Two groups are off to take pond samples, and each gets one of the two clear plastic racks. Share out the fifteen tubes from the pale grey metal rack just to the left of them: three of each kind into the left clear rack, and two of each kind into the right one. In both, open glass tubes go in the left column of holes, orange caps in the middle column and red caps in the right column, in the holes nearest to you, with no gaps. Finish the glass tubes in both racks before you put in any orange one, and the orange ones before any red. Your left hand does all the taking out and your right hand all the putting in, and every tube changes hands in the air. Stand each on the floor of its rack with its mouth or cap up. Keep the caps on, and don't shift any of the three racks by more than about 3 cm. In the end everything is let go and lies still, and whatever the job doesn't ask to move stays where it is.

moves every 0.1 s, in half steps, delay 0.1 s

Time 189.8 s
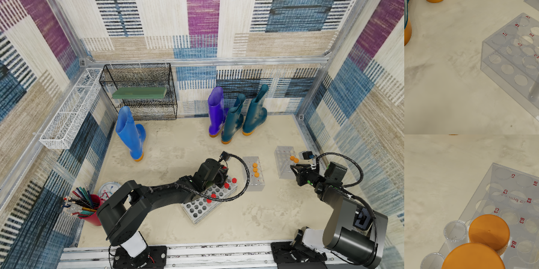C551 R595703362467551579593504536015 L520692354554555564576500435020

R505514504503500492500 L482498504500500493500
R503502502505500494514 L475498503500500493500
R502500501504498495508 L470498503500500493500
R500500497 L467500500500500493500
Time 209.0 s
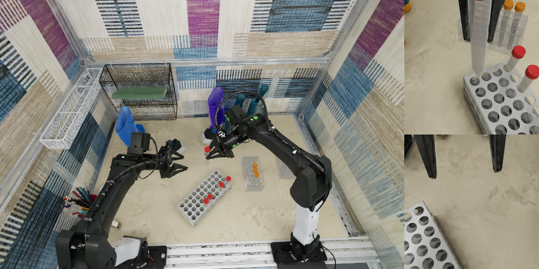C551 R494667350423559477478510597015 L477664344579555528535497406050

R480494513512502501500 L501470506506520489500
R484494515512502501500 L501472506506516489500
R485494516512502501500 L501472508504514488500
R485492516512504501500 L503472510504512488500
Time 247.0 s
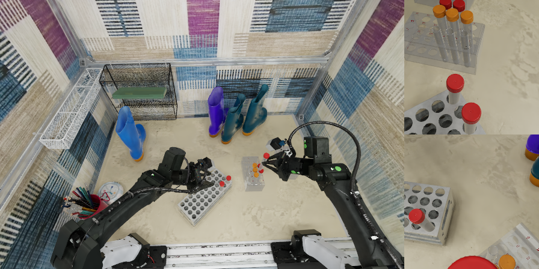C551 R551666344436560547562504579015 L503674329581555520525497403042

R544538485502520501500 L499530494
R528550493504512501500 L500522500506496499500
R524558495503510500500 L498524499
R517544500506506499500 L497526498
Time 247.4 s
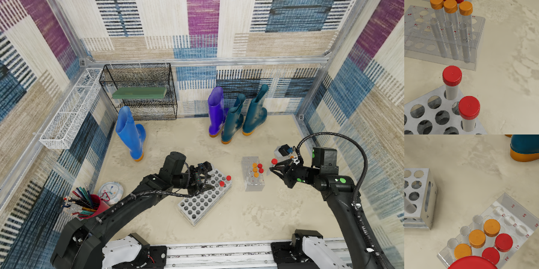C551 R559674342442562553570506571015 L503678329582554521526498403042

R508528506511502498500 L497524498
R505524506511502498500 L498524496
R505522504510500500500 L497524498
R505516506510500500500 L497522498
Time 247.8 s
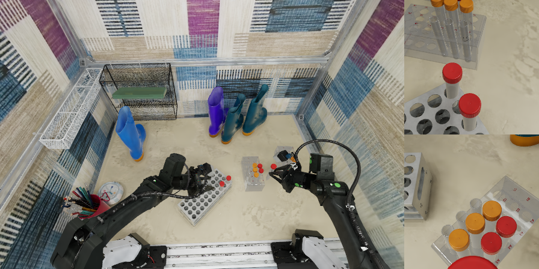C551 R560681341442562553572507570015 L503680329582553522526499403042

R504510505510500500500 L498522496
R503508502508500499500 L496524495
R502508501507500500500 L496524495
R503510500507500500500 L496526495496498505500
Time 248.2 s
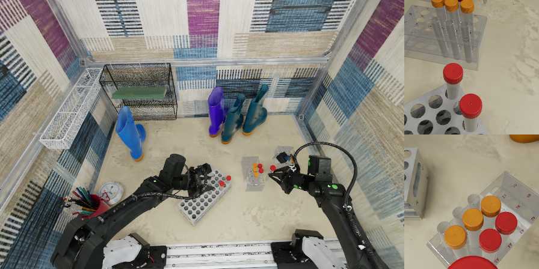C551 R560684342443562554572506569015 L503680329582553522526500403042

R504512498 L496524495496498505500
R503506500 L496524495496498505500
R503500500507500500500 L496520495
R502494501507500500500 L495520494
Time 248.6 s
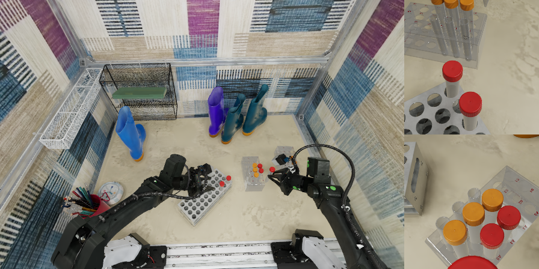C551 R560686341443562554572506569015 L503681329582553522526499403042

R503496500506500499500 L495520494
R503496500 L495520494
R503496500 L496516495
L498508499
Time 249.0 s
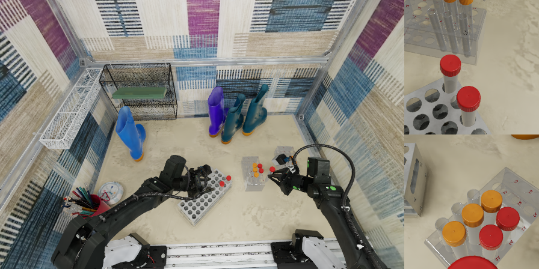C551 R560686341443562554572506569015 L503683328581554521526498404042

hold
hold
hold
hold
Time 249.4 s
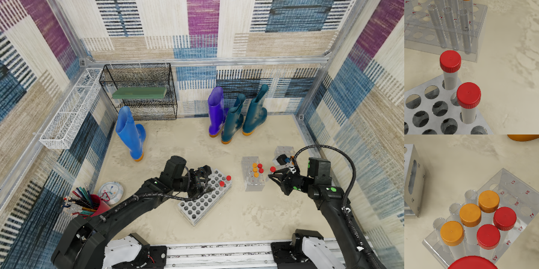C551 R561686341443561555572505569015 L503683328581555522527499404042

hold
R492498507 L504500501
R488498516502502501500 L508498503
R479498521 L520500507501498498500
R473502525500502500500 L528500513
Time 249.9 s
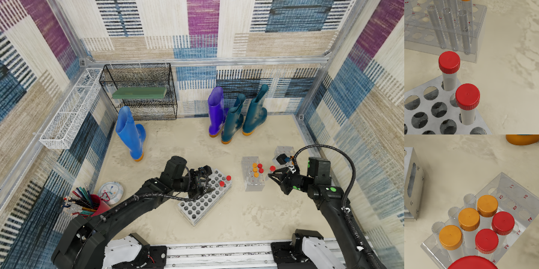C551 R560685342443560556572503570015 L503684328581555522527499404042

R481506521 L540500517
R492508517 L545500524
R502510511498506499500 L547496528505498496500
R501510508 L546490532506498495500
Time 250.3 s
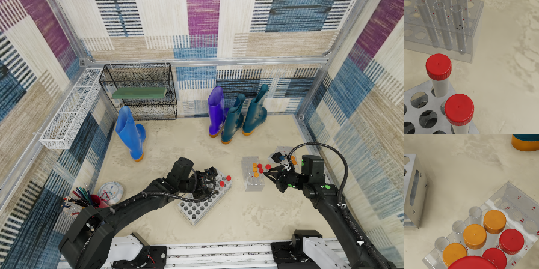C551 R556686345442560555571504571015 L508688328580557520526497404042

R502510507 L534484528508496493500
R501514506 L529486525508498493500
R501516506 L526488522506498495500
R502514504 L521490519505498496500
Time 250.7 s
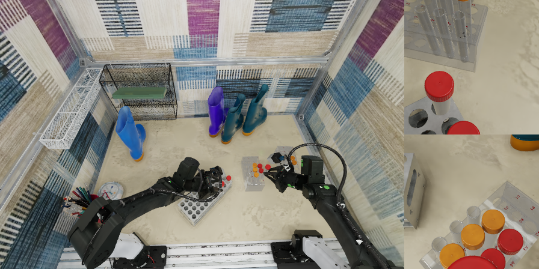C551 R556687345442559556571503570015 L513690330580556521527497404042

R502516504 L520490517505498496500
R501518506 L518488516506500495500
R502516504 L515488516505500496500
R502518504 L512490514
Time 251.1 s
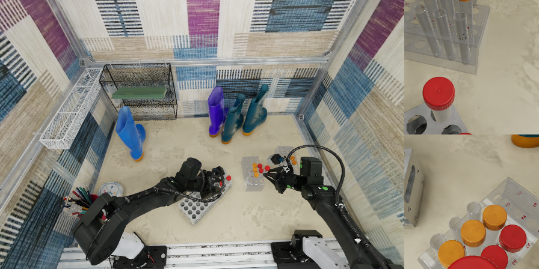C551 R557689345442560555571504570015 L515691331580556521527498404042

R501516506 L509488512
R501516506 L510486510505500496500
R501514506 L508488509
R502512504 L508490509
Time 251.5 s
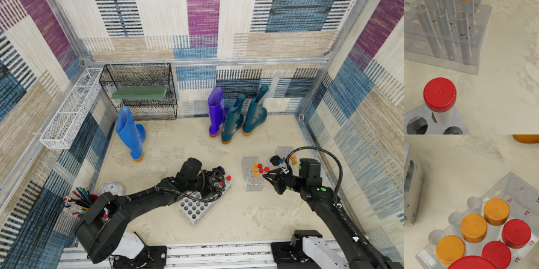C551 R557692345442560555571504570015 L515691332580556521527498404042

R502510504 L506492509
R502508504 L506494509
R502504504 L504494508
R502504504 L505494506
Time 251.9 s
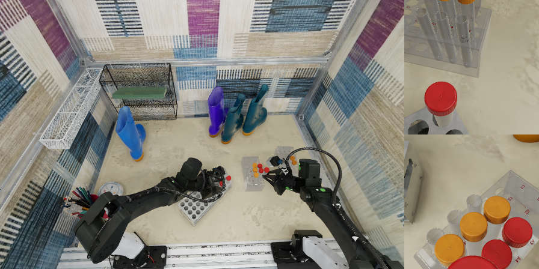C551 R557693345442559556571503570015 L515691332580555522527498404042

R502504504 L505494506
R500504503 L504494508
L505492506
L504490505
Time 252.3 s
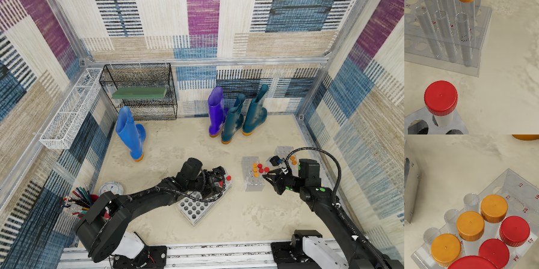C551 R557693345443560556572504570015 L515692332580556522527498404042

L504492505
L500496503
hold
hold
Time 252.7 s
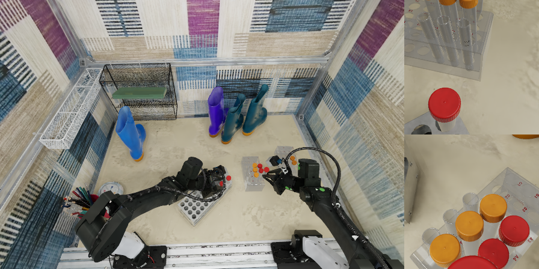C551 R557693345443560556572504569015 L516691333581555522527499404042

hold
R500508503 L500500500500500500474
R500516507504500498500 L500500500500500500474
R498538506505500494500 L500500500500500500486
R496554505506500492500 L500498500
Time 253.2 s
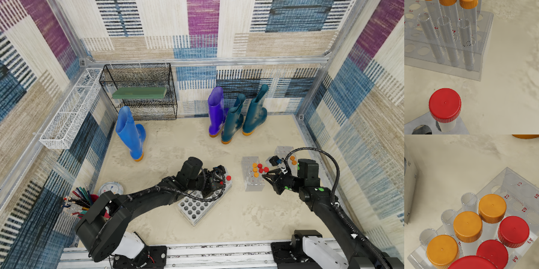C551 R557695346443560556572503569015 L516690333581555522527499404021

R498554506504500491500 L498494499
R501546508506502492500 L498488499
R502524511506502495500 L500478497497500500506
R501514508508500496500 L498468496
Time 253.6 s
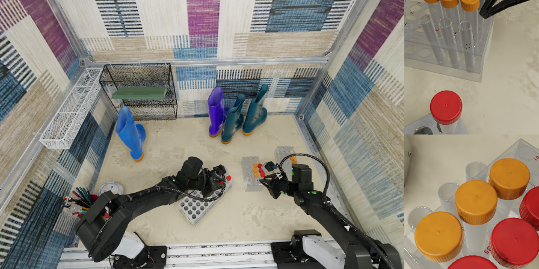C551 R556705345445563555572502569015 L516690333581555522527499404021

R501502508507500498517 L498454493
R500500503504500498517 L496442492
R501500498501500498510 L494432491
R503502492 L496428489
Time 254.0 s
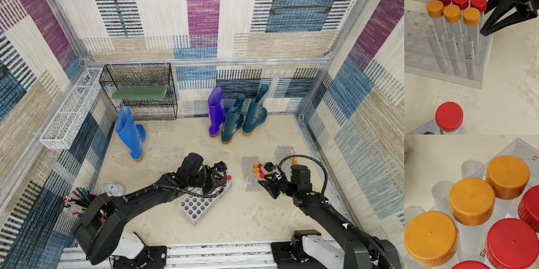C551 R556705346446562557572499569030 L517684334581555522527499404021

R513494477496498499500 L496430489
R522484461 L495434486495500504500
R520458460494494501500 L494438485494500505500
R512434464496490502500 L492438484494500505500
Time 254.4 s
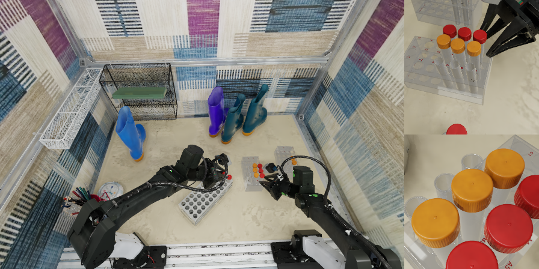C551 R558704344447563558573499568030 L518671335581553523527500404021

R484420478495480504500 L488448483494500505500
R465418486495474506500 L485458484494500505500
R452426491492468507500 L484466485494500505500
R456446489492472507500 L485476486495500504500
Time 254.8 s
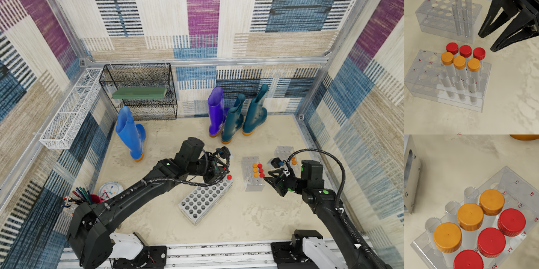C551 R558690343444561556569497572030 L518662335581554523527500404021

R453446492492472507505 L483474492
R452440491494470505505 L482474494
R444422498497466508500 L480466497
R454434498500472507500 L480470500
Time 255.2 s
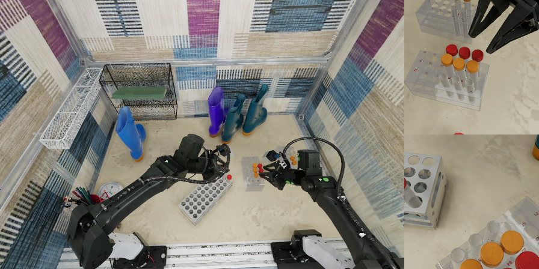C551 R551681345437562547560501580035 L517659335581555522527499404021

R454440495497470508500 L476478502497504500500
R449442494497468508500 L473484502497506500500
R440428500498464509500 L471486505497506500500
R450438497500468507500 L476488502497506500500
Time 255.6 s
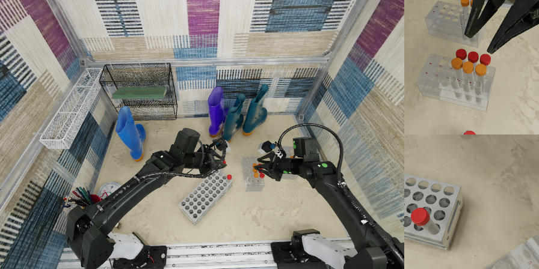C551 R543672347430560538549502587035 L514654337581554524528500404021

R441452498498464509500 L472494507496508499500
R432466501498458509500 L466498515494508501500
R436474499498460509500 L468502516494508501500
R429480501500456510500 L465504516494508501500
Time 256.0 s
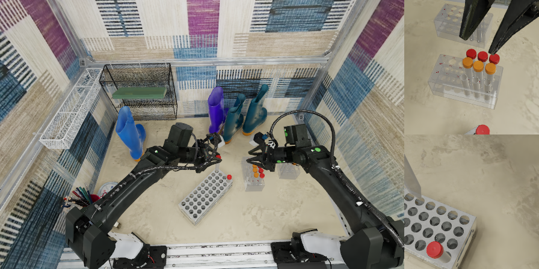C551 R534665350423558526534503594035 L509652342581553524528500404021

R424482500499452512500 L462508514494510501500
R438484498499460512500 L468506509496508499500
R437488497497458510500 L468506513496508499500
R439488494497456510500 L469506511496510499500
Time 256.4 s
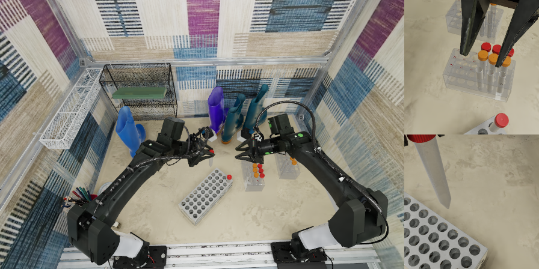C551 R523664353418556510515504599035 L504652347581554524528501404021

R444484495499460512500 L472506511494508498500
R450490493496464512500 L476506505494508498500
R460492487494468511500 L485506496493508500500
R460486490496470509500 L488502496494508498500
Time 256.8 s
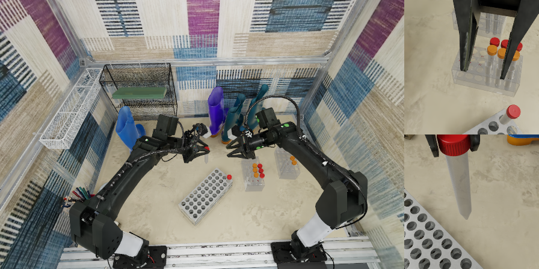C551 R514664355416554497499504600035 L499652350581554524528501404021

R466488489496472509500 L487504498494506498500
R474490485494476508500 L488506496494506498500
R481490485492480507500 L490506493494506498500
R482492487492484507500 L493504492494506498500
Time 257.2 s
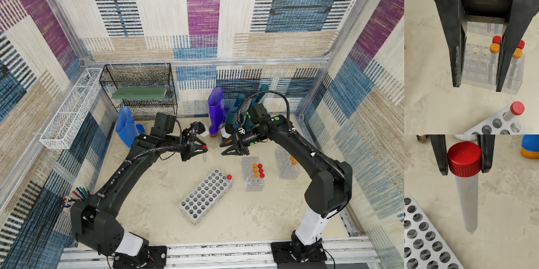C551 R508664356416553488488503599035 L498652352581553523527501404021

R483492490492486507500 L493504492494504498500
R483492490492486507500 L495504494494504498500
R483490492492488507500 L495504494493504500500
R488492489492490507500 L496504492493504500500
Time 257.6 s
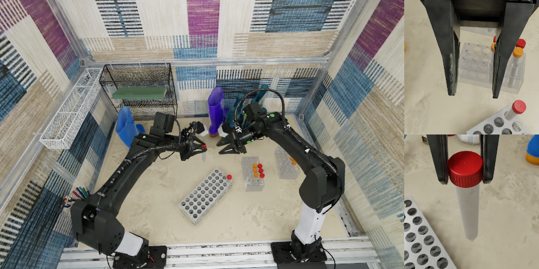C551 R506663357416552484483502598035 L497652352581553523527501404021

R494492485492492507500 L496504492494504498500
R496492485492492507500 L496504489492504497500
R498492486492494507500 L496506489492504497500
R498492486492494507500 L497506490493504500500
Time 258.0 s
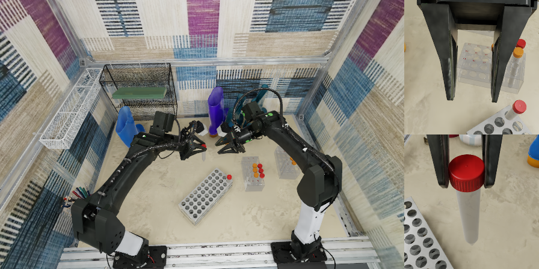C551 R505663357416552483481502598035 L497651353582553523526501404021

R498492486491494506500 L499506492
R498494489492496504500 L501506496
R500496493496496502500 L501500498
R501498496
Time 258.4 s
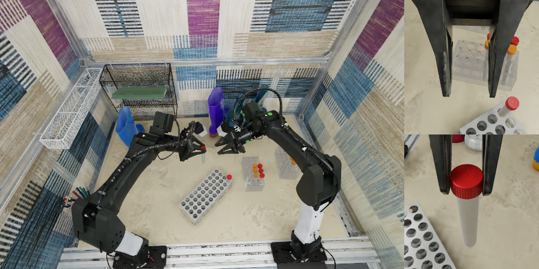C551 R504663356416550480479504598035 L496652351582554520525498403021

hold
hold
hold
hold
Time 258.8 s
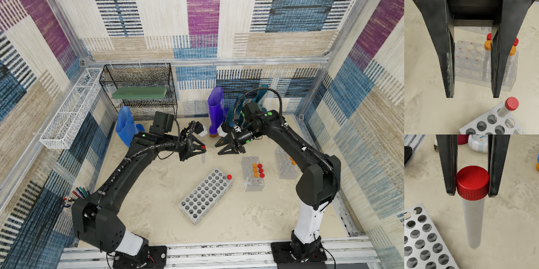C551 R504662355416549479478505597035 L496652351582554520525498403021

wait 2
R498510503502502491500
R495518504503504482500
R468522499505504476500
R443528492505504471500
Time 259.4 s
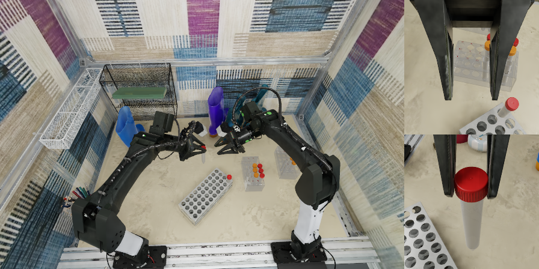C551 R503662355417551479478504597035 L496652351582554520525498403021

R433524489504506475500
R436522494502508481500
R462516504502510487500
R479512514504510491500
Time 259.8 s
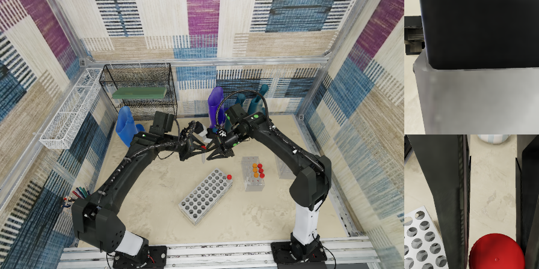C551 R493665350422558476475506597035 L496652351582554520525498403021

R492508517503510492500
R498506516504508495500
R498504513504506495500
R499506512504506495500
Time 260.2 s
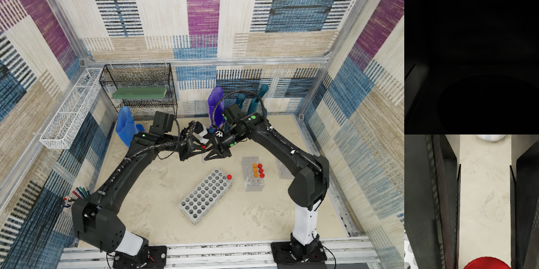C551 R491666351423560478477506597035 L496652351582554520525498403021

R499506512504506495500
R500506510504506495500
R498504509502504497493
R499504504502502497493
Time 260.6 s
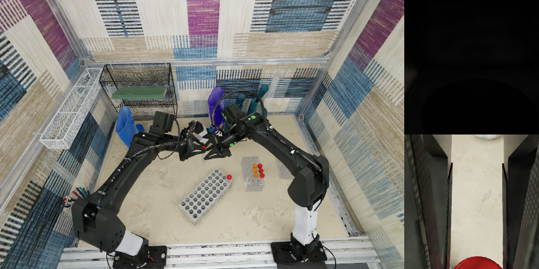C551 R491666352423561479478506597034 L496652351582554520525498403021

R500502503501502498477
R499500502500500500481
R499500502500500500490 L500500500500500500514
L500500500500500500514
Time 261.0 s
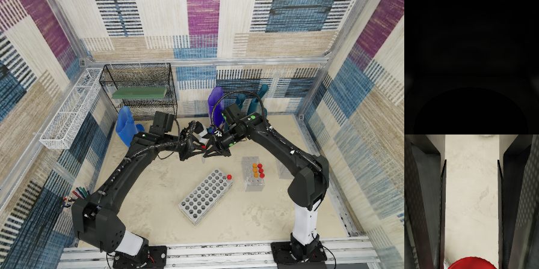C551 R491666352424562480479505598015 L496652351582554520525498403023

R504500501 L488496496500500500509
R507498500 L476488492
R526496502502502501506 L470486490
R545496507502504501500 L470482487
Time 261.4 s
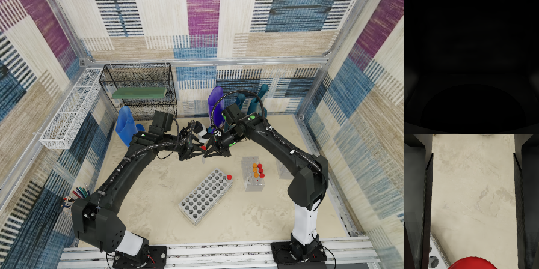C551 R491667352424562480479505598015 L495652352582554521526498403034

R570496503502508501500 L483488480500502497500
R593488503502514504500 L494492475
R595476497505514506500 L498496473
R594468496507514508500 L506506469500502497500
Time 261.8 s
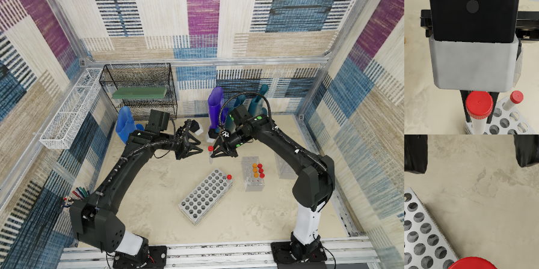C551 R501670355424563484486509599015 L493651352581554522527499404034

R589472495507512508500 L514514468
R592480492505512506500 L519518472500498497500
R594484489502512507500 L525522474
R594482486502512507500 L525524477
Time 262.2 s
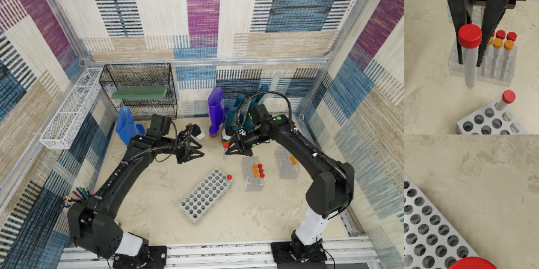C551 R516668357423564494497506600015 L495653349582554520526498403034

R590480483501512508500 L526524479
R589482482501510508500 L527524481504494498500
R589482479501510508500 L527526481504494498500
R586484480501510508500 L526524479504494498500
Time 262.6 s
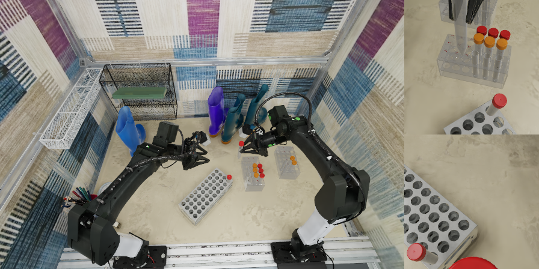C551 R531668359423564503508505600015 L500659345582554520526497403034

R585484477501512508500 L525524481504494498500
R585484477501512508500 L523524483504494498500
R583484477501512508500 L523524483504494498500
R583484477500510510500 L522524484506494499508
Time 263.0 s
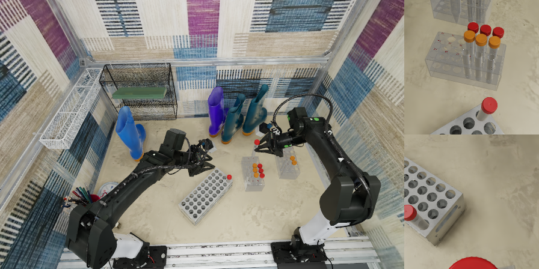C551 R547668361424564512518504598015 L505664342581555520526497403034

R581484476500510510500 L521524486506494499508
R580484478500510510500 L518522486504494498505
R578482484500512510500 L514524488504494498500
R577482488502512511500 L513524490504496498500
